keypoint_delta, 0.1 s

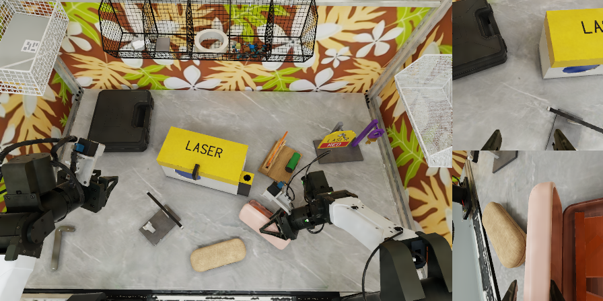R 120 771 148, -82 56 -14, 39 72 57, 28. L -277 595 231, 25 72 65, 94 -1 -35, 45. Camera 834, 1 89 46, 100 -1 0

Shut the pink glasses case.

R509490509497488487498500486 L500500500496500501504499498
